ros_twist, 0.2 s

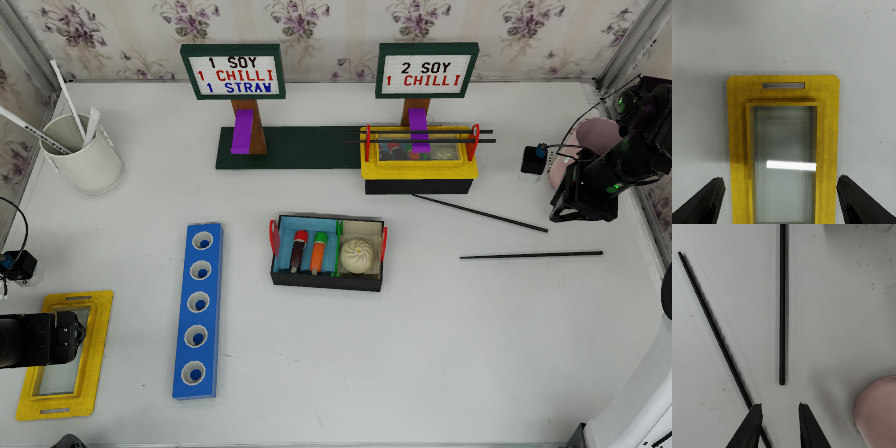R 397 -368 73, 8 25 -96, 95 -31 0, 24. L 197 409 55, 35 2 -94, 7 -100 0, 81. Camera 8 -9 717, 49 0 -87, 0 -100 0

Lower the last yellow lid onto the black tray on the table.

right_twist: {linear: {x: 0.000, y: 0.000, z: 0.000}, angular: {x: 0.00, y: 0.00, z: 0.00}}
right_gripper: {position: 0.024}
left_twist: {linear: {x: 0.021, y: 0.006, z: -0.039}, angular: {x: 0.00, y: 0.00, z: 0.00}}
left_gripper: {position: 0.082}
